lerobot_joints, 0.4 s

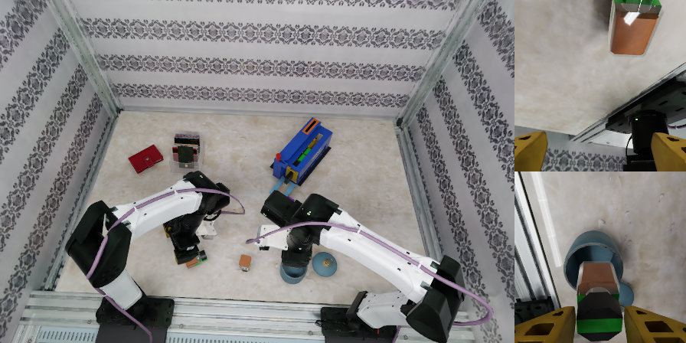R joints 55 79 70 -78 0 -29, 137 -114 167, 4 4 -100, 99 -11 3, 29. L joints -41 97 68 -89 -9 18, 156 207 112, -25 43 -87, -86 -50 0, 67. Camera -121 -27 954, 53 2 -85, 5 -100 1
{"right_j1.pos": 54.6, "right_j2.pos": 79.2, "right_j3.pos": 70.1, "right_j4.pos": -77.9, "right_j5.pos": 0.0, "right_j6.pos": -29.3, "right_grip.pos": 32, "left_j1.pos": -41.0, "left_j2.pos": 96.5, "left_j3.pos": 67.7, "left_j4.pos": -88.9, "left_j5.pos": -9.1, "left_j6.pos": 18.0, "left_grip.pos": 73}

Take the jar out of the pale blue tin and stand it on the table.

{"right_j1.pos": 48.6, "right_j2.pos": 78.0, "right_j3.pos": 71.3, "right_j4.pos": -82.4, "right_j5.pos": -0.3, "right_j6.pos": -35.4, "right_grip.pos": 0, "left_j1.pos": -41.0, "left_j2.pos": 96.5, "left_j3.pos": 67.7, "left_j4.pos": -88.9, "left_j5.pos": -9.1, "left_j6.pos": 18.0, "left_grip.pos": 71}
